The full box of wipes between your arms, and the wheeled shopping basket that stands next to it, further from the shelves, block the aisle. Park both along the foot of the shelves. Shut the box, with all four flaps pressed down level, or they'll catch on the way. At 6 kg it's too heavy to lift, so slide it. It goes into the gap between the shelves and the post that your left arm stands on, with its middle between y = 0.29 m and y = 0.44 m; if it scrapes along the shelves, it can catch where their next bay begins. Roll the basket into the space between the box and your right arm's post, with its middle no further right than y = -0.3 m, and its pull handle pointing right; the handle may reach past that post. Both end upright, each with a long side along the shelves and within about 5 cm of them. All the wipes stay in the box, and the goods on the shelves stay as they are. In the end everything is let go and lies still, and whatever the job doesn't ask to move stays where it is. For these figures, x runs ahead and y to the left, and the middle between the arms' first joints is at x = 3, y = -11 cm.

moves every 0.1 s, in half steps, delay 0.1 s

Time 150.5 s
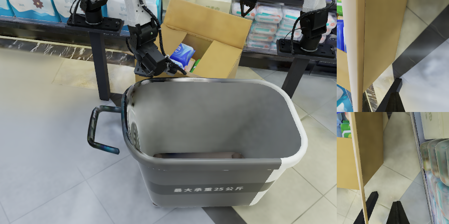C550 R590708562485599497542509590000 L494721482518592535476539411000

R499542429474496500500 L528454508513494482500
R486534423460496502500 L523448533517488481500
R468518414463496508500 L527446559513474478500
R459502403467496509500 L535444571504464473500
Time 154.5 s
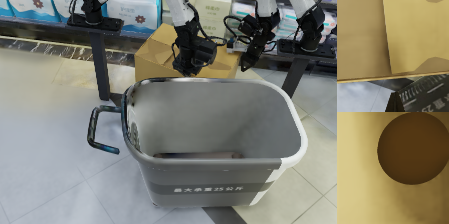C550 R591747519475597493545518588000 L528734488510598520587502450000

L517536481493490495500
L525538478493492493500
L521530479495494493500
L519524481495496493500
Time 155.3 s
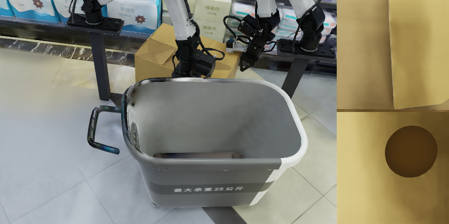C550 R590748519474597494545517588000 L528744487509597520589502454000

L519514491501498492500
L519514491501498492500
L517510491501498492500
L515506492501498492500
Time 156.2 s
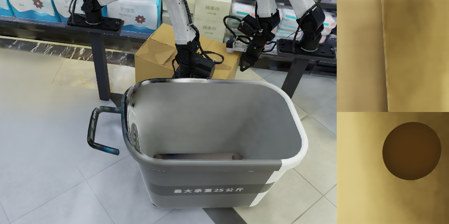C550 R590748519475597494545517588000 L530747487510597522589501455000

L509498493
L507498495
L504498497
hold
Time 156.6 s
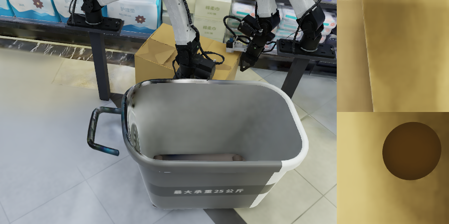C550 R590748519475597494545517588000 L531747486512597521589499455000

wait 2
R491500507503500504500 L502506514502498502500
R484500513505500509500 L504510528506498501500
R478498518508500511500 L506514536507498503500
R473498520508500513500 L504516540509498503500
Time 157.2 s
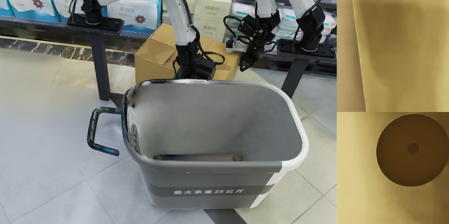C550 R590748520473596495545517588000 L531748487513597523589499455000

R462492532513502516500 L502508554513494504500
R454488544517502520500 L505498568519494503500
R445482553519504521500 L502488577523492503500
R439476562524504525500 L500484591529490504500
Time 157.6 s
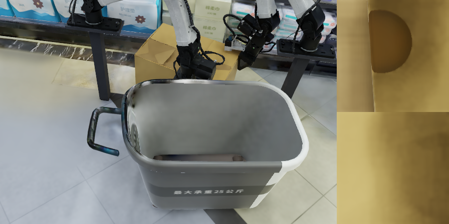C550 R588748522470595498545516588000 L531749490512596525590500456000

R427470574529506528500 L500480605535488503500
R416464586534506533500 L499476622541486504500
R417464592534502533500 L501476623541484504500
R420464595534500533500 L503476625539484504500
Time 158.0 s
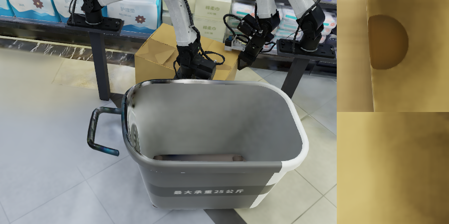C550 R588748522470595499546515588000 L531749490512596526590501456000

R420462599532496534500 L508476628539482502500
R421462605532494534500 L512476630539480502500
R422462607532492534500 L515476633538480500500
R419462606531490532500 L517478633536478500500
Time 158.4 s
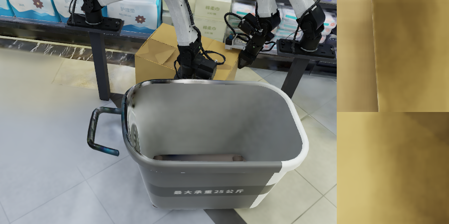C550 R589748525470595500546514588000 L532748491511596527590502457000

R419460604531488532500 L519480633536478498500
R419460602529486532500 L521480634534478499500
R417458604530486534500 L523480636534476499500
R417456604530486534500 L523480638534476499500
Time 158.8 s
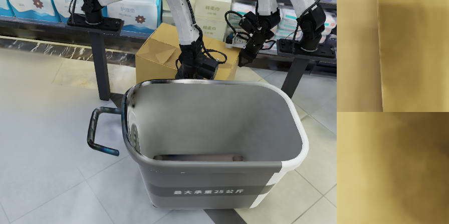C550 R590749528471596500544513589000 L533747492510595528591503458000

R417454602530486534500 L525482638534476499500
R416454600528484534500 L525484638534476497500
R416452600528484534500 L525484638534476497500
R417452602528484536500 L526484640534476495500
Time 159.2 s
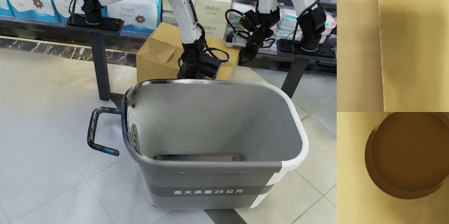C550 R591749532471596500542513590000 L534747494508595529592504461000

R417450602528484536500 L526484640534474495500
R417450602528482534500 L526484642534474495500
R416448600528482534500 L526486642534474497500
R419448602528482534500 L526486642534474497500
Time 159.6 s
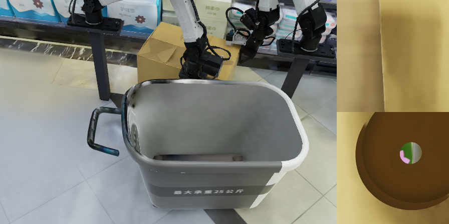C550 R591749535471596499539513591000 L536746496508595530593504463000

R420448599528484534500 L526486644534476497500
R420448599528484534500 L524486644534476495500
R422448599527484532500 L522486644534476497500
R421448593527484532500 L520488641532476497500
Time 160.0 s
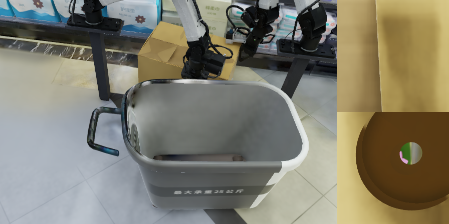C550 R592749538470595498537513592000 L538746498507595530594504466000

R421448593527484532500 L520488643532476497500
R424450595527484532500 L518488643532476497500
R424450597525484533500 L520488645534476497500
R423448593525484533500 L518490643534476497500
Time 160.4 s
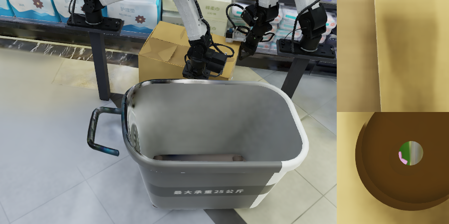C550 R592749541470595497535514593000 L539746499506595530594504467000

R425450593527484532500 L516490643534476497500
R425450593527484532500 L516490643534476497500
R426450586525486533500 L514490642534476497500
R427450590525486533500 L515490645534476499500
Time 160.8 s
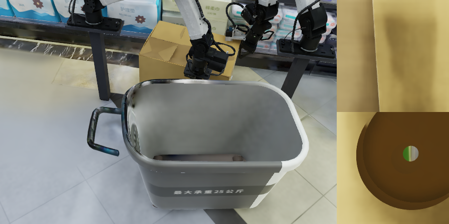C550 R592749543470595497533513594000 L540746500506595530595504469000

R427450592525484531500 L515490645532476499500
R429450588525486531500 L512490644532476499500
R429450590525486531500 L513490646532476499500
R429450588525484531500 L511490646532476499500
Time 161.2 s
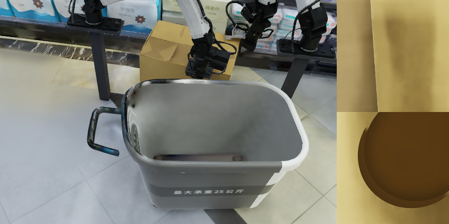C550 R592749546471595496531513594000 L541746502505595530596504471000

R430450584525486531500 L508492642532476499500
R430450586525484531500 L508492644532476499500
R430450586523484531500 L508492644533476501500
R432452581523486531500 L506492643533476501500
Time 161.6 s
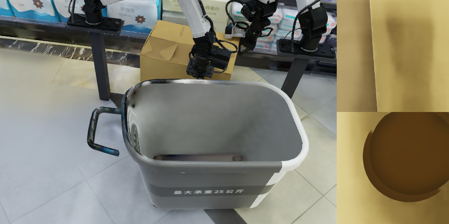C550 R592749548471596496529513595000 L542746503505595530596504473000

R432452585523486531500 L507492647533476501500
R432452583523484531500 L505492647533476501500
R433452579523486531500 L502492643533478501500
R433454579523486529500 L502492643533476503500
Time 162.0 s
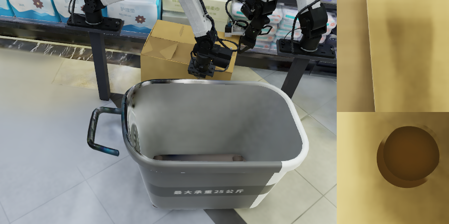C550 R592749551470595496527512595000 L544746505505595530597503475000

R435454579523484529500 L500494646533476503500
R435456577521486529500 L500494644533476503500
R436454583525486529500 L500494646533476501500
R435456577525488529500 L498492644533478503500
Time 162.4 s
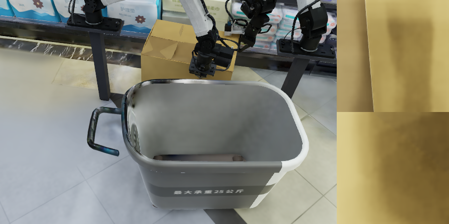C550 R592748554471596496525512596000 L545746506504595531597503477000

R437456577525486529500 L498494644533478503500
R438456581526486526500 L498494646533476503500
R437456579526486526500 L496494644533476503500
R438456583526486526500 L496494646533476503500
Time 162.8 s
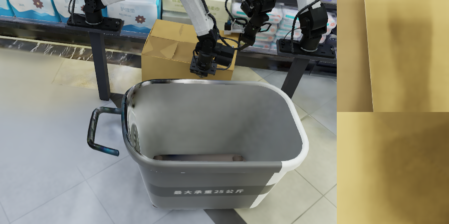C550 R592748556471596497524510597000 L545745507504595531597503478000

R439458576526486526500 L496494644533478503500
R440458580528486526500 L496494646533476505500
R439458574526488526500 L494494643533478505500
R440458580528486526500 L494494647531476505500
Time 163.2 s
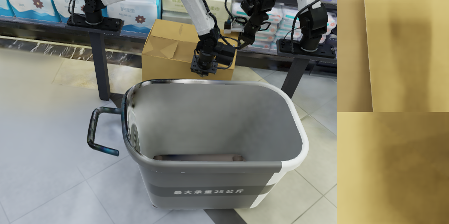C550 R592748557471596499522508597000 L546745508503595531598504479000

R439458578526488526500 L494494645531478503500
R439458576526488526500 L494494645531478503500
R439458578526488526500 L494494645533478503500
R440460572524488525500 L492494643533478503500
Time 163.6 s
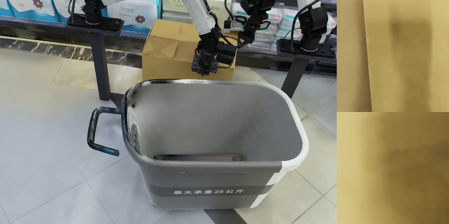C550 R592748559471596500521506598000 L546745509503595531598504480000

R441458578526486524500 L492494647533478505500
R441460574526488524500 L492494645533478505500
R440460570524488525500 L492494643531478505500
R440460572526488524500 L490494643531478505500
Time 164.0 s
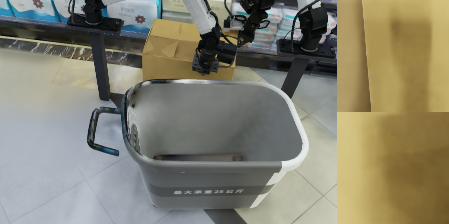C550 R592748561471596502520504598000 L547745510503595531598503481000

R440460570524488525500 L490496643531478505500
R442460570524488525500 L490496641531478505500
R441460574526486524500 L490496645531478505500
R442460572524488525500 L488496644531478505500
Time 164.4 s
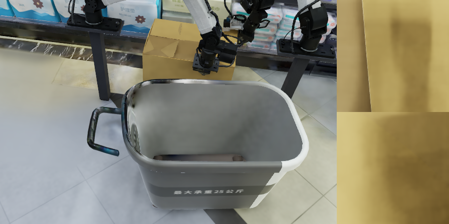C550 R592747562472596503519503598000 L547745510502595531598504482000

R442460568524488525500 L488496642531478505500
R442462568524488525500 L488496644531478505500
R442462570524488525500 L488496644531478505500
R442462568524488525500 L488496644531478505500
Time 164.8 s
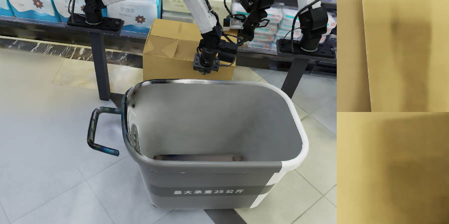C550 R592747564472596504518501598000 L548745511502595531599503483000

R442462568524488525500 L488496642531478505500
R455472548517490520500 L490504617525482504500
R465478534511490517500 L493510598519486503500
R471484525508492513500 L497514585514486502500
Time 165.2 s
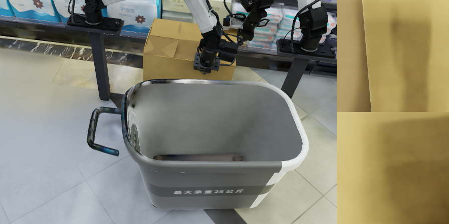C550 R592747565472596505518500598000 L548745511502595531599503484000

R473484524508492513500 L497514585514486502500
R478488518504492512500 L500516575510488500500
R483490511501492508500 L498516565508490501500
R487492506501492508500 L501518559506490499500
R490494504499492506500 L500518555504490499500
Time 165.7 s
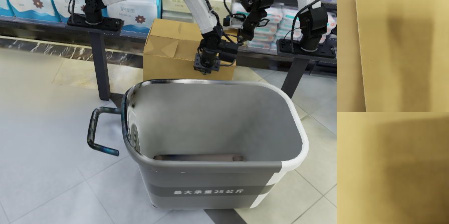C550 R592747565472596505517500598000 L549746511503595530599502484000

R492496499497494505500 L499518549502492502500
R495498497497494505500 L499516545502492502500
R497500494496494503500 L498516541502494502500
R501502492494494503500 L497514535500494502500
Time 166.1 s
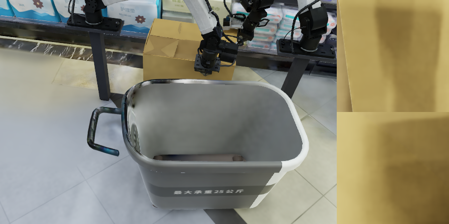C550 R592747565472596505517500599000 L549747511504596529599501484000

R500502490494494501500 L497514535500494502500
R501502492494494503500 L496512537500494502500
R499500492494494503500 L496512537502494502500
R499500492494494503500 L494510537503494504500
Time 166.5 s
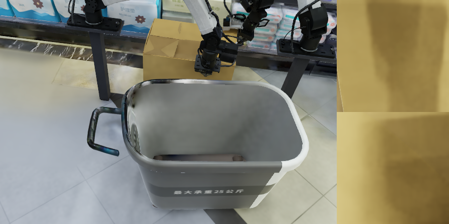C550 R592747564472596505517500599000 L550748511504596528599500484000

R499500492494496503500 L494510537503494504500
R499500492494496503500 L494510537503494504500
R499500492494496503500 L494510537503494504500
R499500494 L493510535503496504500
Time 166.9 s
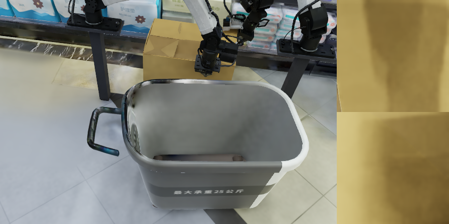C550 R592747564472596503515501599000 L550748511504596527599500485000

R497498494 L494510537505496503500
R495498497 L494508537505496503500
L494508537505496503500
L494508537505496503500
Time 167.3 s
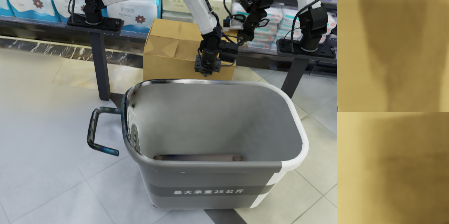C550 R591748563472596501514503599000 L550748510504596527599500485000

R498498502 L494508537505496503500
R498498502 L494508537507496503500
R498498502 L494508537507496503500
R499498504 L494508537507496503500
R499498504 L494508537507496503500
L494508537507496503500
R519498495502502514500 L496502513503508506500
R541498488502504528500 L498496490499522508500
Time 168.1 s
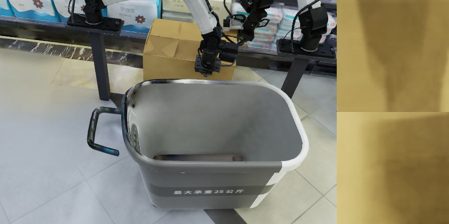C550 R591747563470595500514504599000 L550748510504596527599500484000

R544498473502508540500 L503492483498538510500
R531498467505508546500 L511488478498550512500
R494496464508504551500 L517484477496558513500
R474492464511502555500 L521480477496562513500
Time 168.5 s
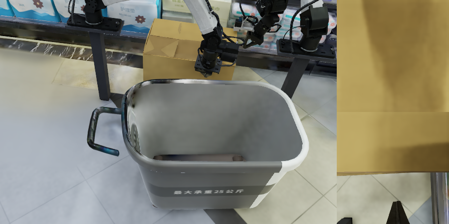C550 R599748557451587501520511597000 L552747509506597525595503468000

R466488467513502557500 L514482475494564513500
R467484469513506557500 L510484476494564515500
R469480483513508557500 L508484472493566517500
R469478493511510557500 L514482472490566516500
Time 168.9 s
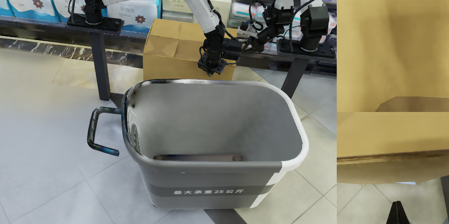C550 R595749550430571503518514597000 L556745508509597523582506443000

R468476513509512555500 L513484468490566516514
R469474525507514556500 L507490465490566516506
R478476528506510540500 L506496461492566515506
R486476528508508525500 L508498462494566513500
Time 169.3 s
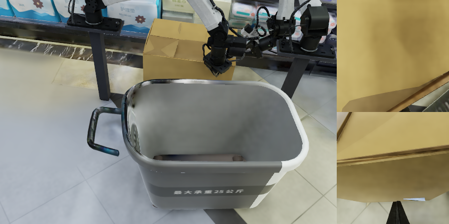C550 R591749550415551507518517597000 L561743507512598519562507422005

R493476521506506513500 L514498459494568511507
R498484510503504508500 L516496457491568509500
R499490506501504504500 L516496457491568507507
R501492504 L517496455491568507505
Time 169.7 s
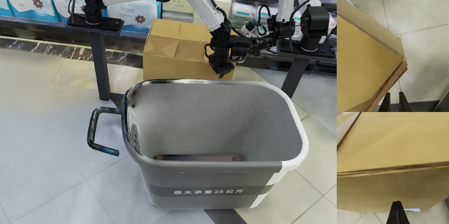C550 R590747552412546509518515597000 L566743504515598515537509408014

R503496504 L519496455491568505508
L521496454491568505506
R502498498 L520494456491568505509
R501500494 L518496457493568505507
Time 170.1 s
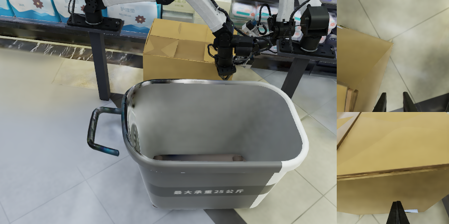C550 R590746553412546511519514597000 L571743502519598511509509401024

R501500492 L514496459495568505512
R501500494 L512498460495568505509
L510498462497568505514
L511498466498568502510
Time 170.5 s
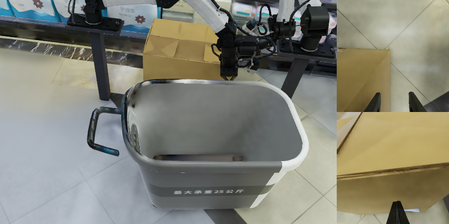C550 R590746553412546510519515597000 L575743500521597507481511403041

L507498469500568500516
L509498468500568500511
L514498475504568497517
L522498484503566493511
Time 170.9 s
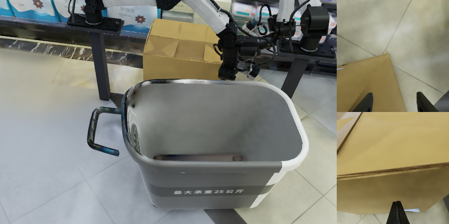C550 R590746552412546510519515597000 L576743497521598502453512413061

L521500493505566493517
L525502502507564491511
L520506523508560497516
L515512542509554503510
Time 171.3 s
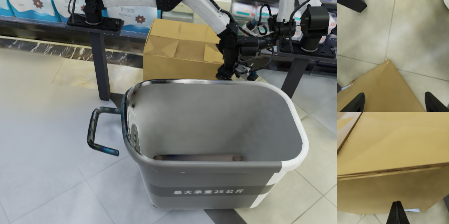C550 R590746552412546510519515597000 L577744496522597498429515431082

L506510542507544505505
L490508526504538512508
L480504503502534514508
L482500489500530512500
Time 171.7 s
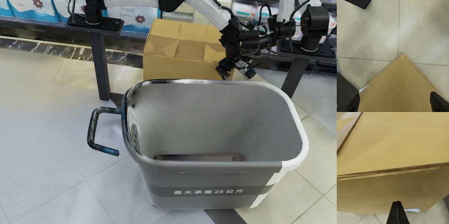C550 R590746552412546510519516597000 L580746508521598501420518442094

L479500483498526512500
L479502485498522512500
L482502487496520513500
L482502491496518513500
